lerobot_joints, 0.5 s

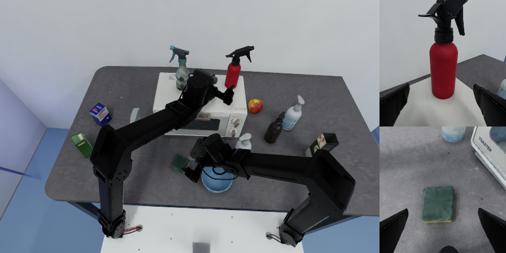R joints 52 94 48 3 -8 -11, 249 48 70, 32 66 -68, 90 -43 2, 92. L joints -39 109 87 13 -1 1, 471 -64 271, 78 -60 -17, -60 -80 0, 83. Camera -125 41 845, 56 1 -83, 3 -100 1
{"right_j1.pos": 52.0, "right_j2.pos": 93.9, "right_j3.pos": 48.1, "right_j4.pos": 2.5, "right_j5.pos": -8.4, "right_j6.pos": -10.9, "right_grip.pos": 100, "left_j1.pos": -38.7, "left_j2.pos": 109.2, "left_j3.pos": 86.5, "left_j4.pos": 13.4, "left_j5.pos": -1.5, "left_j6.pos": 0.6, "left_grip.pos": 90}

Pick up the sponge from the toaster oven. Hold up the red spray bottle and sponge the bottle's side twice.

{"right_j1.pos": 52.2, "right_j2.pos": 94.5, "right_j3.pos": 48.5, "right_j4.pos": 2.3, "right_j5.pos": -8.9, "right_j6.pos": -10.9, "right_grip.pos": 100, "left_j1.pos": -38.8, "left_j2.pos": 109.9, "left_j3.pos": 86.7, "left_j4.pos": 13.4, "left_j5.pos": -1.3, "left_j6.pos": 0.9, "left_grip.pos": 90}
